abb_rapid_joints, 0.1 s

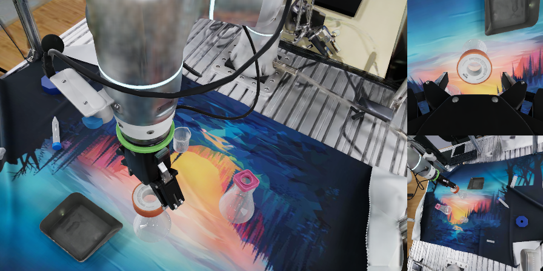R joints -6 -30 24 91 -13 28 37, 657 42 178, -1 0 -100, -26 -97 1, 94. Camera 909 243 782, -56 -24 -79, -50 86 9
MoveAbsJ [-6.0,-30.1,23.6,91.2,-13.4,28.2,36.7], vmax, fine, tool0;
g_MoveTo 94.4;

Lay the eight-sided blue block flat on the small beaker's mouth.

MoveAbsJ [-6.3,-29.1,23.9,90.3,-13.0,26.9,36.3], vmax, fine, tool0;
g_MoveTo 94.0;
